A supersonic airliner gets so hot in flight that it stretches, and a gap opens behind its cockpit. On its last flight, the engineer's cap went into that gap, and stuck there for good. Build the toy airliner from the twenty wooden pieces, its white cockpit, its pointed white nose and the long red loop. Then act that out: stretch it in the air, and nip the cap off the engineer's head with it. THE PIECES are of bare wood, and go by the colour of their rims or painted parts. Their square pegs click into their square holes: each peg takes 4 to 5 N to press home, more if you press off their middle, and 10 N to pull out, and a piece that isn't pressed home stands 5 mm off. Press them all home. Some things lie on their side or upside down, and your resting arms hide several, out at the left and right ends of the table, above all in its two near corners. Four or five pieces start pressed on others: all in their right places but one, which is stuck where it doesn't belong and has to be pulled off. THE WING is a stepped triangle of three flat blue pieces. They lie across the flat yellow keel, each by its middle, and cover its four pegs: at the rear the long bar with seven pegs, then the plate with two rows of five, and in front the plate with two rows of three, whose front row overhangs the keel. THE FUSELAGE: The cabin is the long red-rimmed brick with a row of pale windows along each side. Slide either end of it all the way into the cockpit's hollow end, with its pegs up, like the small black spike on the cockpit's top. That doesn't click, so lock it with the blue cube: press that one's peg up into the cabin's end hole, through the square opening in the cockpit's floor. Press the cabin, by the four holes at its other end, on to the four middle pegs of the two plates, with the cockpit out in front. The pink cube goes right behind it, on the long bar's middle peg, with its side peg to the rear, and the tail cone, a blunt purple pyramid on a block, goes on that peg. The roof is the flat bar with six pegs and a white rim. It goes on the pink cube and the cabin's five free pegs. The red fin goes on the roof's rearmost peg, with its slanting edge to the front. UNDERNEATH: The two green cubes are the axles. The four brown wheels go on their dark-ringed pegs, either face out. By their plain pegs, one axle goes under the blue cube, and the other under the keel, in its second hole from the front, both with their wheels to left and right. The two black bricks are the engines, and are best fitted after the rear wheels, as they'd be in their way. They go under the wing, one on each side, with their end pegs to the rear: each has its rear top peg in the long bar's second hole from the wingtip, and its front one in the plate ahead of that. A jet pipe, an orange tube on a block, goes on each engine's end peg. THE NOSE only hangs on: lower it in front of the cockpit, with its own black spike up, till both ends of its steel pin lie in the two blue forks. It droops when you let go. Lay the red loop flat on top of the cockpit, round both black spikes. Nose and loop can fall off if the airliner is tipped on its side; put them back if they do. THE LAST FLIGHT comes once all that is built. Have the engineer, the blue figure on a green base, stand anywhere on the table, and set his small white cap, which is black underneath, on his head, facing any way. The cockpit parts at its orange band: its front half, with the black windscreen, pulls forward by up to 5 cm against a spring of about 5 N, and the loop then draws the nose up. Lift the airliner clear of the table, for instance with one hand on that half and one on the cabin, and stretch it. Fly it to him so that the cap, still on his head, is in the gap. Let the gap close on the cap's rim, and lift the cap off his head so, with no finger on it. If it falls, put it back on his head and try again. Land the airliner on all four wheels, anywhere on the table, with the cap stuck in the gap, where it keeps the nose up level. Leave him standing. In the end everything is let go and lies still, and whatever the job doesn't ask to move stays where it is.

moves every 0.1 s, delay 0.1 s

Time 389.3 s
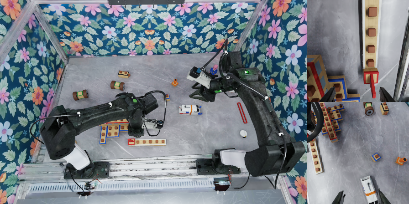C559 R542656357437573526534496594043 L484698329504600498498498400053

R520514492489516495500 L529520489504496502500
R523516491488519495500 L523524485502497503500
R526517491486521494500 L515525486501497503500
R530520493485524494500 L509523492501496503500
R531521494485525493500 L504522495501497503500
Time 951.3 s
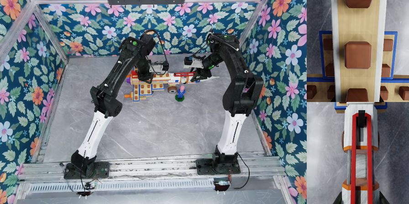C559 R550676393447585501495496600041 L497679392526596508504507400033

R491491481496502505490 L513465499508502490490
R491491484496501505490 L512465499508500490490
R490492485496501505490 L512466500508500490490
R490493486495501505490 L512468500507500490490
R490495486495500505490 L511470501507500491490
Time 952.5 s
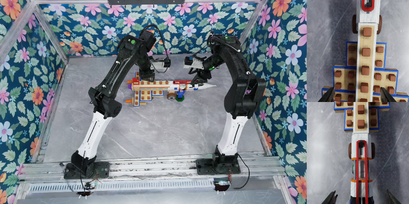C559 R548674389444583499500501600063 L501670393535592516503516401055

R507503507506497496500 L487536498491498509500
R508504509507496495500 L485551498488498513500
R509504510508496495500 L484550499488498513500
R510505511508496494500 L485540502492498511500
R510505512508496494500 L483539501491498511500
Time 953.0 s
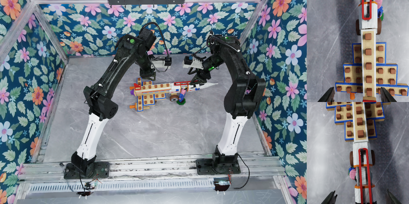C559 R547674389443582499501502600063 L502668392537591517502517402055

R510505512508496494500 L482540499491498512500
R510505512508496494500 L482537498491498512500
R510505512508496494500 L482537497491498512500
R510505512508496494500 L482535497491498512500
R510505511508496494500 L481535497491498512500
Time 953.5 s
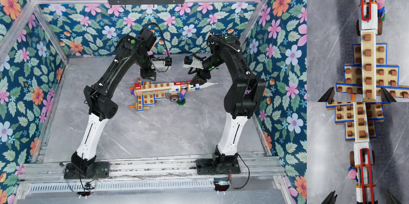C559 R547674390443582499500501600063 L503669393537591517502517402055

R508506508506497495500 L481535497491498512500
R505504505504498497500 L481534497491498512500
R503503504503498498500 L481535496491498512500
R503503502 L481535497491498512500
R502503502 L481535497491498512500
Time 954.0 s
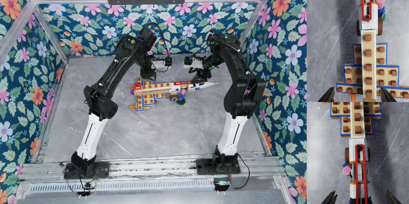C559 R549675391446584502498496600063 L503670393538591517502517402055

R502503502 L481534496491498512500
R502503502 L481534496491498512500
R503503502 L481534496491498512500
R503503501 L481534497491498512500
R503503501 L481534497491498512500
R502503501 L483533496491498511500
R502503501 L485532496491499510500
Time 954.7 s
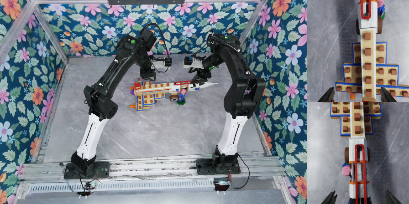C559 R549675392446584502498496600063 L502670392536592517502517401055

R502503501 L486532496491499510500
R503503501 L486532496492499510500
R503503501 L486532496492499510500
R502503501 L486531497492499510500
R502503501 L487526498494499509500
R502503501 L487524498494499508500
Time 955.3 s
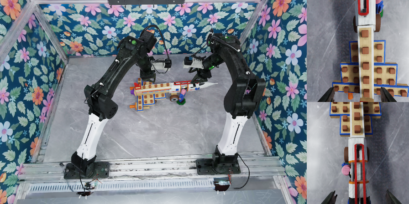C559 R549675392446584503497495600063 L502672392535593515502515401055

R502503500 L487525498494499509500
R502502500 L487525498494499509500
R502503500 L487525498494499508500
R502502500 L487525498494499508500
R505503501499500499500 L487524498494499508500
R508503502498499499500 L487520497495499507500
R513489500501500497500 L486516498496499506500
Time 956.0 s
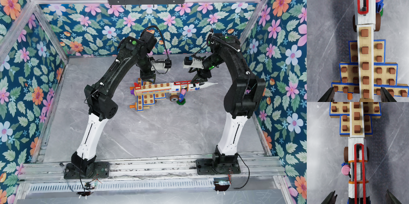C559 R549675392446584503497495600063 L502673392534593514502514401055

R518474496505502496500 L486513498497499506500
R516472493505502496500 L486512499497499505500
R518468490505506495500 L485508499498499504500
R520464488505509493500 L484506499498499502500
R523468486503514492500 L482499499497499498500
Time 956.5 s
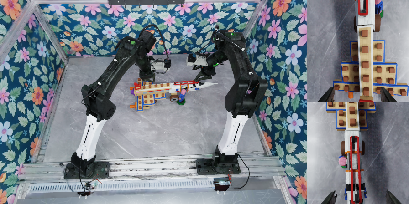C559 R554670393450586507500492600063 L501671391536592516502516401055

R525474486502519492500 L482493499496500494500
R524486482497522493500 L479489498494498491500
R523496480494525494500 L477489495491496489500
R521502480492526495500 L472496492489492492500
R521504481493527495500 L468501491487488495500
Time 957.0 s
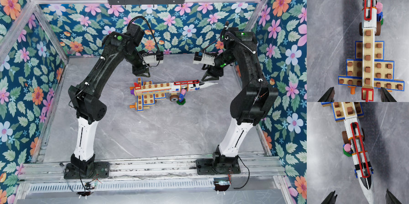C559 R562665387459590513520495598063 L495660391547586519508517402055

R520503481494528495500 L462511490486482500500
R520502480495528495500 L456519490486478504500
R515499487498521497500 L466523492487483505500
R515500488499521497500 L464525493489481507500
R516502487498522497500 L460528492489478508500
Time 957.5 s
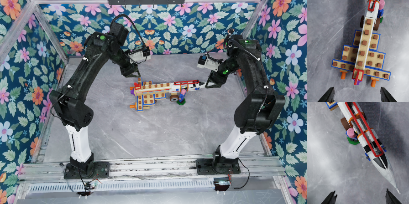C559 R568668380468594514547503588063 L483656386548585521527508404055

R513502488499518497500 L463530492489481509500
R514501487499520496500 L459527491490479508500
R515502485499522496500 L458527489490478508500
R513502487499519497500 L463530489489481508500
R515502487500520497500 L461530488489480508500
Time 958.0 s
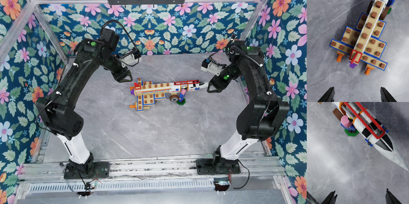C559 R572671374474596514565506576063 L472658381541588525547503412055

R516503487500521496500 L460532485489479507500
R514502488500518496500 L463534485489481507500
R515501488500519496500 L461533483490480507500
R516501488500521496500 L461533482490479507500
R515502488500519497500 L464534483490481507500
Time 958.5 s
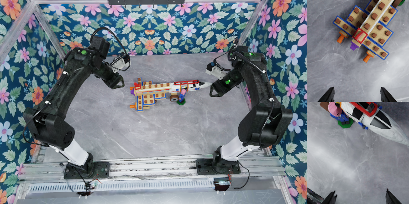C559 R576674369480597515580507560063 L461662374534590528565499424055

R516502487500520496500 L460533483489479507500
R517503487500522496500 L457534484489477507500
R515502488501519496500 L460533485489480507500
R515502488501520496500 L458532483488480508500
R515502487501521496500 L457530482487480508500
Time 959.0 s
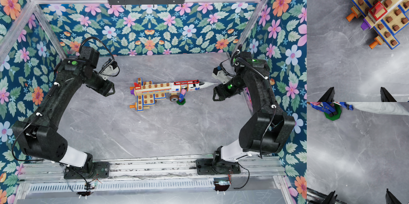C559 R580676363487598514591507541063 L450667368526592530580497441055

R514503488501519496500 L458530481486481508500
R516504486501521496500 L455530479486479507500
R517505485501523495500 L453531476485478507500
R514503488502519496500 L460530477485482507500
R515503487502520495500 L459529475485481506500
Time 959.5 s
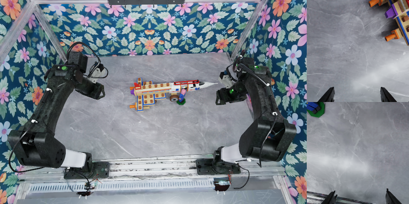C559 R585679357493599513598505519063 L436670364517593532592496462055

R516504486502522495500 L458530471484479506500
R514504488502519496500 L463529472485482505500
R513504489502518496500 L463528469485481505500
R513504490502518495500 L463529467484479505500
R511503492502515496500 L468528470484482505500
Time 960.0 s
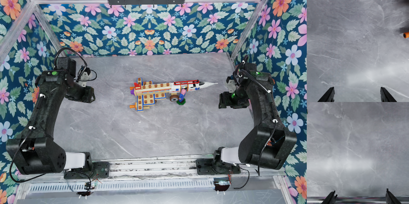C559 R588681352498599513600502498063 L425673359509595531598496483055

R508502494502511496500 L470528469484483504500
R506501498502507497500 L473527469484484504500
R504502498501505498500 L472527466484483503500
R504501498501504498500 L477525470485486503500
R504501498501504498500 L481524471486488503500
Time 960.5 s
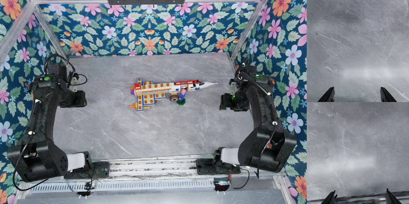C559 R589682351500599512599501489063 L416676353502596528600497503055

R504501498501503498500 L484524473485490502500
R504501499501503498500 L484523473485491502500
R504500499501502498500 L485523474486491502500
R504500498501502498500 L487523474486492502500
R504500498501502498500 L488523474486492502500
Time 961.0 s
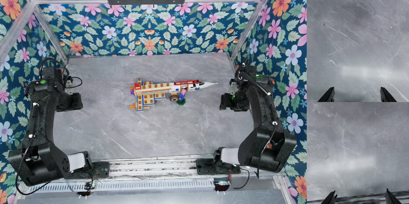C559 R589682351500599512599501488063 L412677350499596527599497513055

R504501498501502498500 L488522478486493501500
R504501499501502498500 L488523481486493501500
R504500499501502498500 L490523482486495500500
R504500499501502498500 L493523482486496500500
R504500498501502498500 L494523482486497501500
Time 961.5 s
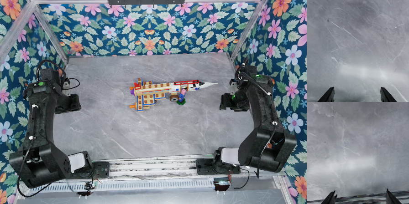C559 R589682351500599512599501488063 L410678348498596526598497518055

R504500498501502498500 L494523483486497501500
R504500498501502498500 L494522483486497501500
R504501498501502498500 L494522483486498501500
R504500498501502498500 L494522483486498501500
R503500499501502498500 L494522483486498501500
R503500499502502498500 L494522483486498501500
R503500499502502498500 L494522483486498501500
R503500499502502498500 L495522483486498501500
R503499500502501498500 L495519485488498500500
R503498500502501498500 L497512488492498500500
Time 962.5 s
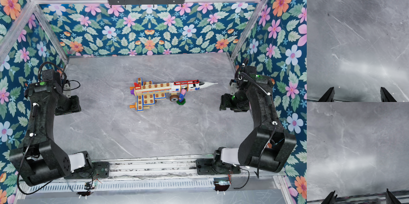C559 R589683350500599511599501487063 L409681346498598520598498519055

R503498500502501498500 L497506491495499500500
R503498500502501498500 L498506492495499500500
R503499500502501498500 L498506492495499500500
R503499500502501498500 L499506492495500500500
R503499500502501498500 L499506492495500500500
R503499500 L499506492495500500500
R503499500 L499506493495499500500
R502499500 L499506493495499500500
R502499501 L499506494496500500500
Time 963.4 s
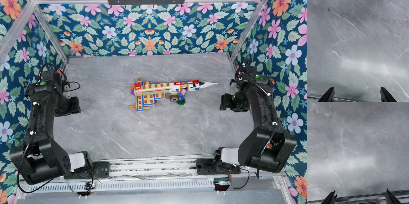C559 R590683350501599511599501487063 L409682345498598518598499520055

R502499501 L499506494496500500500
R502499500 L499505494496500500500
R502499501 L499505495496499500500
R502499501 L499505495496499500500
R502499501 L499505496497500500500
R502499501 L499504496497500500500
R502499500 L499502495496500500500
L499499495496500500500
L499497495496500501500
L498497497497500501500
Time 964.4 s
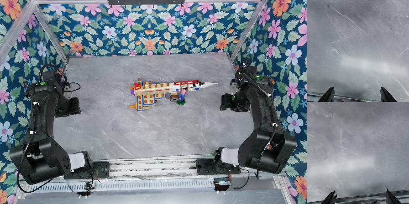C559 R590682350502599512599500487063 L409682344498599516598499520055

L498496499
L499498499
L499498500
L499498500
L499498500
L499498500
L499498500
L499498500
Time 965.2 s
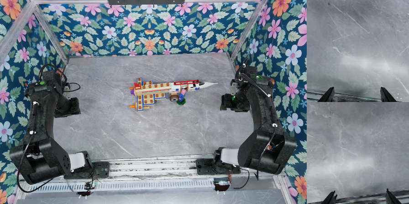C559 R590682350502599513599500486063 L409682343497599515598500520055

hold
hold
hold
hold
hold
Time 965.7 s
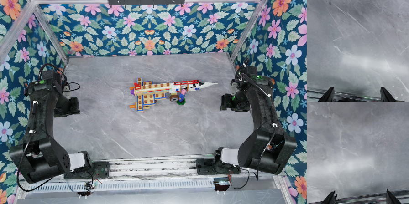C559 R590682350502599513599500486063 L409681343497599514598500520055

hold
hold
R500499499
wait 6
R496500503500497501490
R492500507499493502490
R487498510499488503495
R483497512499484503500
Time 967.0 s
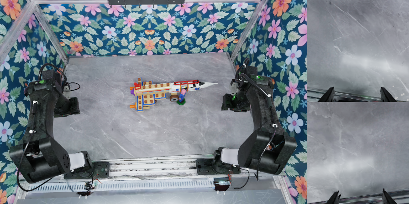C559 R590682350502599513599500487054 L409681343497599513598500520055

R476494517500478504500
R472492519501474504500
R470492521501472505500
R468492521501472505500
R467493519501471505500
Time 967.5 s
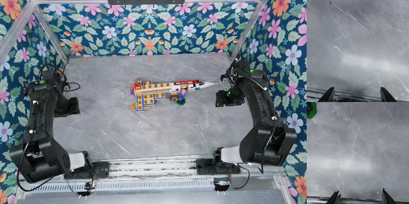C559 R583680356496599513599502511054 L409681343497599513598500520055

R465493518501471505500
R465494516501471505500
R464494516501471505500
R463494514501471506500
R462494514502471506500
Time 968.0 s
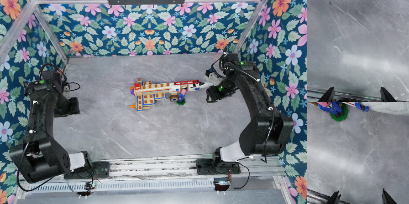C559 R571678363489599513590505543054 L409681343497599513598500520055

R462495515502471506500
R462496516502471506500
R462497520502470506500
R463499522501470506500
R463500524501470506500
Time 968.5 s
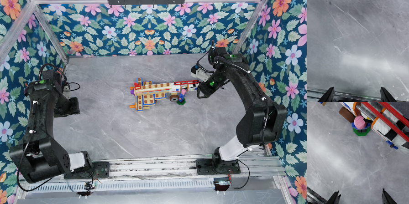C559 R559676369480597511571507570054 L409681343497599513598500520055

R463502524502470506500
R462504523502470507500
R461506522502470507500
R459508521502470507500
R458509519502470508500
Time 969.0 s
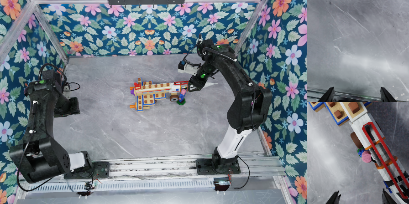C559 R547677380473596507545506589054 L409681343497599513598500520055

R458511517502470508500
R458511516502471508500
R456514514502472508500
R453515511502473508500
R454516508502477507500
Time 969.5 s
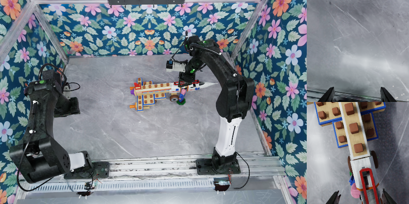C559 R534681389466594503515502599054 L409681343497599513598500520055

R457514506502482506500
R463512504501487506500
R469510504501490505500
R473509503501493504500
R475510500500496503500
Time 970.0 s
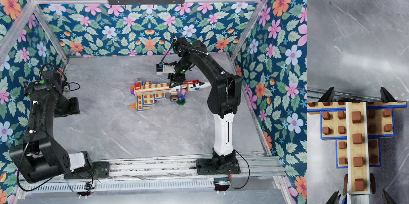C559 R522685391463593499498500600054 L409681343497599513598500520055

R477510498499497503500
R481510498498498502500
R484513498497499502500
R486516498497499502500
R486518498497499501500
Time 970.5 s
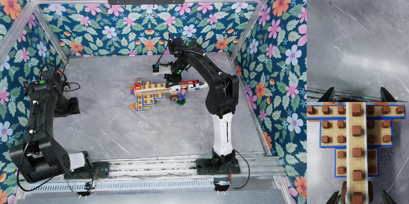C559 R518685391462592501496497600054 L409681343497599514598500520055

R487518496496499501500
R488516497496499501500
R489515497496499501500
R490515497496499501500
R491515496496498501500
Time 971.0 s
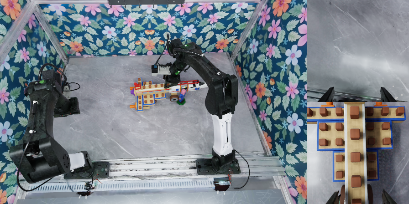C559 R517687392461592501497497600054 L409681343497599514598500520055

R491515495496498501500
R491514495496498501500
R491513496496498501500
R491511496496498501500
R491511496496498501500
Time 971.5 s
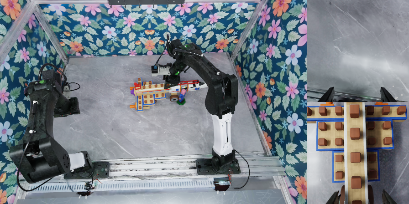C559 R517688392461592501497498600054 L409681343497599514598500520055

R491511496496498501500
R491511496496498501500
R491511496496498501500
R492509496497498501500
R493503498
R496498499
R497497500
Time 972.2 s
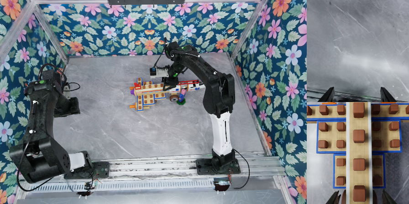C559 R515691391462593497495501600054 L409681343497599514598500520055

R498497500
R498497500
R494506500
R491513499500500500500
R489519499
R491518498
R493517500
R496514502
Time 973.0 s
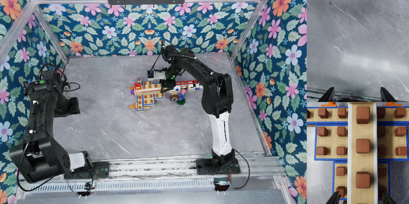C559 R512695390462592497494501600054 L409681343497599514598500520055

R496513502
R497508502
R497504501501500501500
R497504501
R497506501
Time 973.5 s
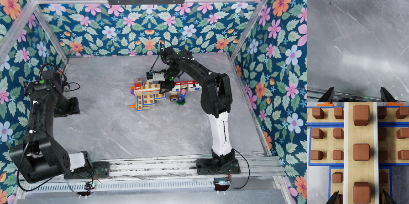C559 R511698390461592497495501600054 L409681343497599514598500520055

R497506500
R497506500
R498506499
R498506499
R499506499
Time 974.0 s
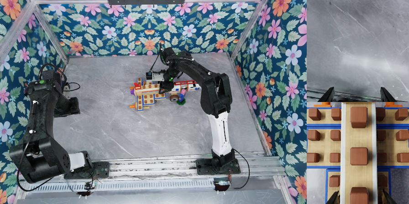C559 R510699390461592498494500600054 L409681343497599514598500520055

R499504499
R499504499
R499504499
R499504499
R499504499
R500504499
R500504499
R500504499
R500504499
R500504498
R500504498
R500504498
R500503499
R500503499
R500503499500500500460
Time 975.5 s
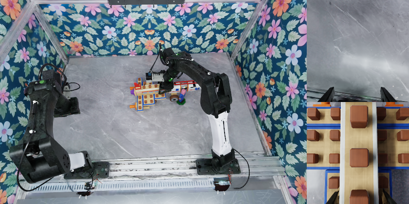C559 R510700390461592498494500600054 L409681343497599514598500520055

R500503499500500500460
R500503498499500500465
R500503500500500500469
R500503500500500500469
R500503500500500500469
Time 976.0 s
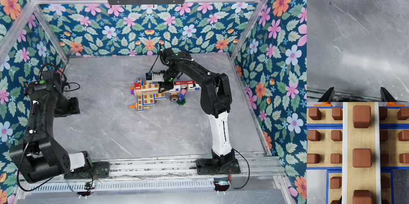C559 R510700390461592498494500600032 L409681343497599514598500520055

R500503500
R500503500
R500503500
R500503500
R500503500
R501502500
R501502500
R501502500
R501501500
R500500501
R500499501501500500490
R500497501
R499496501
R499495502502500501490
R499494502
R498493502
R498492503503500502490
R497491503503500502490
R497490503503500502490
R497489504504500502490
R496487504504500503490
R496486504504500503490
R496485504504500503490
R495484505505500504490
R495483505505500504490
R494482505505500504490
R494481506505500504490
R494479506506500505490
R493478506506500505490
R493477507506500505490
R493477507506500505490
R493477507506500505490
R493477507506500505490
R493477507506500505490
R493478506506500505490
R493478506506500505490
R493478506506500505490
R493479506506500505490
R493479506506499505490
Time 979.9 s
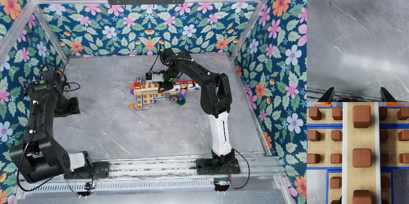C559 R509700390460592498495500600032 L409681343497599514598500520055

R493479505506499505490
R494479504505499505490
R494480503505499505490
R494480503505499505490
R494479503505499505490
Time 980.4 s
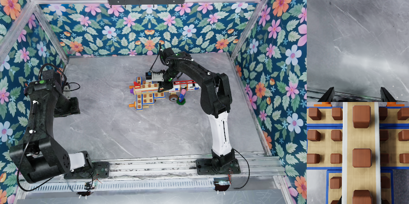C559 R509700391460591499495499600032 L409681343497599514598500520055

R495480503505499505490
R495480502504498504490
R496480500503498504490
R496480500503499504490
R496480500503499504490
R496487497500499501490
R495494494497500498490
R492487495498500498490
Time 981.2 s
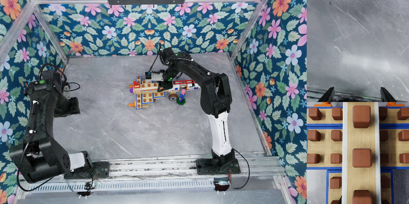C559 R508699391459591500495498600032 L409681343497599514598500520055

R490481498
R490478500
R491477501
R493479500
R494482498498500498490
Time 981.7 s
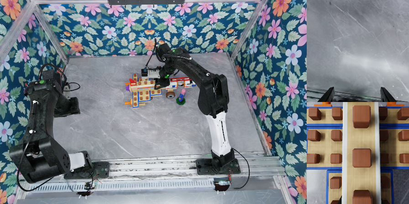C559 R504692391459591501495497600032 L409681343497599514598500520055

R496481497499500499490
R497479498500500500490
R499483498
R499487500
R500493500
